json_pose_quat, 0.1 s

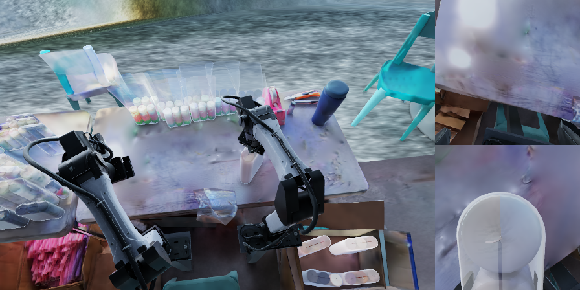R 291 -178 181, 20 -17 -96, -65 -76 0, 49. L 193 291 272, 40 10 -91, 25 -97 1, 91. Camera -148 -11 941, 52 -3 -85, -10 -99 -3
{"right": {"position": [0.291, -0.178, 0.181], "rotation": [0.046, 0.929, -0.346, 0.125], "gripper": 0.049}, "left": {"position": [0.193, 0.291, 0.272], "rotation": [0.023, -0.970, -0.126, -0.207], "gripper": 0.091}}

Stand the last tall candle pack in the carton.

{"right": {"position": [0.286, -0.178, 0.172], "rotation": [0.052, 0.932, -0.341, 0.110], "gripper": 0.005}, "left": {"rotation": [0.024, -0.970, -0.127, -0.207], "gripper": 0.092}}
